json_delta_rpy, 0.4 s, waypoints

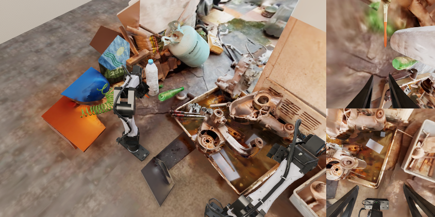R 277 -347 319, 47 3 -88, 1 -100 -3, 92. L 288 477 116, 36 1 -93, 93 -12 35, 30. Camera -312 -181 1150, 46 38 -80, 64 -77 0

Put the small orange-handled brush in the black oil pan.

{"right": {"position": {"x": 0.0, "y": 0.1, "z": 0.2}}, "left": {"position": {"x": 55.8, "y": 108.6, "z": -60.4}, "rotation": {"roll": 0.2, "pitch": -0.7, "yaw": 2.2}}}
